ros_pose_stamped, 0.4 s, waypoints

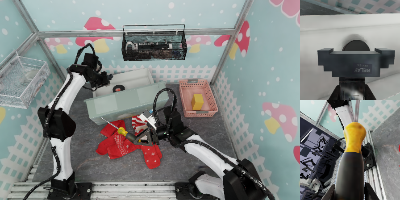R 155 -24 257, -26 96 -12, 61 7 -79, 34. L 531 179 226, 50 -23 -84, 13 -93 34, 27. Camera -120 -78 881, 62 0 -78, 0 -100 0
right_pose: {position: {x: 0.1546, y: -0.0236, z: 0.2572}, orientation: {x: -0.670, y: -0.332, z: -0.126, w: 0.652}}
right_gripper: {position: 0.0344}
left_pose: {position: {x: 0.5305, y: 0.1790, z: 0.2255}, orientation: {x: 0.952, y: 0.109, z: 0.244, w: 0.149}}
left_gripper: {position: 0.0265}

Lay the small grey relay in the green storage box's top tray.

right_gripper: {position: 0.0219}
left_pose: {position: {x: 0.5279, y: 0.1944, z: 0.1636}, orientation: {x: 0.969, y: 0.152, z: 0.166, w: 0.102}}
left_gripper: {position: 0.0152}
